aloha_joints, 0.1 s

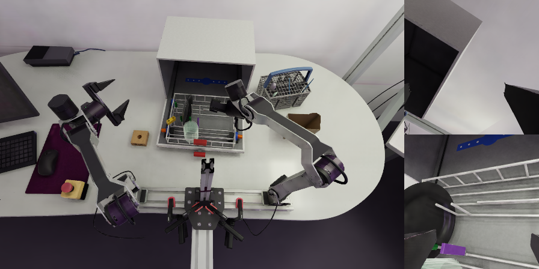R joints 38 83 66 -33 3 42, 320 -64 212, 54 34 -77, 2 -92 -39, 83. L joints 37 56 45 -8 69 -104, 298 309 338, 84 -53 -11, 34 36 87, 87. Camera -188 14 920, 48 0 -88, 2 -100 1
[0.651, 0.980, 0.792, -0.134, 1.211, -1.818, 0.98, 0.659, 1.450, 1.153, -0.570, 0.046, 0.734, 0.93]

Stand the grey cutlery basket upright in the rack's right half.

[0.654, 0.985, 0.788, -0.143, 1.212, -1.811, 0.98, 0.526, 1.370, 1.045, -0.472, -0.047, 0.719, 0.94]
